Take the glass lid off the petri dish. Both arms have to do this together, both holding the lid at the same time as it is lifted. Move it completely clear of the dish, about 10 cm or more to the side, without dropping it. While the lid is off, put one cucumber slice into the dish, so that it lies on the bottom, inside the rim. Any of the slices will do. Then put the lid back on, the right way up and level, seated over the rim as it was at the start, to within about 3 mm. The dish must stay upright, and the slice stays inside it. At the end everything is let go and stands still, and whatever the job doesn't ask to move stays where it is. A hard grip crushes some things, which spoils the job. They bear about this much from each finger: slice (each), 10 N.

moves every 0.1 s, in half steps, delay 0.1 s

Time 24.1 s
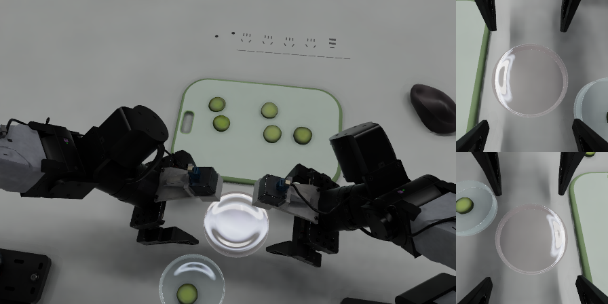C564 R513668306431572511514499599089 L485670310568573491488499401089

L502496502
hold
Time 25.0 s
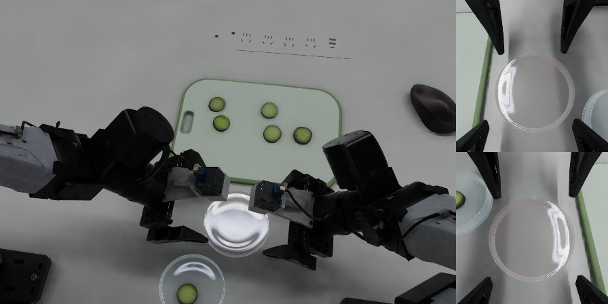C564 R512673306431572511514499599089 L489671311571570491486502401089

R497510504 L485532496499496506500
R494502503502498502500 L486520502499494504500
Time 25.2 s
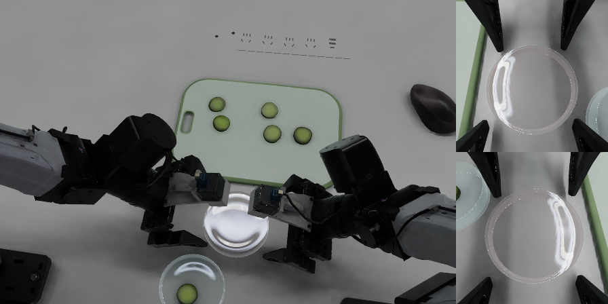C564 R513677305432573509514501599089 L489675310570571490486501401089

L488512502499494504500
L488512502499496504500
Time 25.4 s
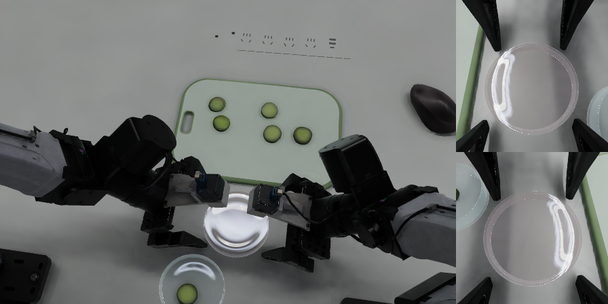C564 R512677306431572510514500599089 L488676310570571490486501401089

L488514498499496504500
L488514498499496504500
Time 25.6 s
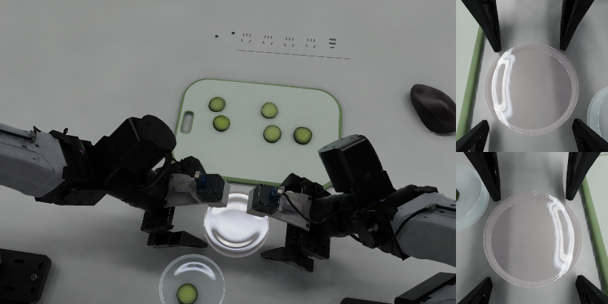C564 R512677306431572510514500599089 L488676310570571491486501401089

L488514498499496504500
L488514498499496506500
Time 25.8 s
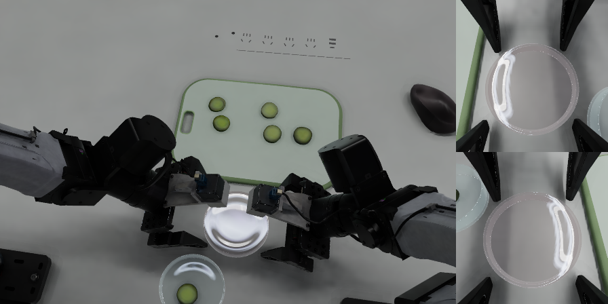C564 R512677306431572510514500599089 L488676310570571491486501401089

R502502498500500500464 L490512499499496504464
R502502498500500500464 L494508501499496504464
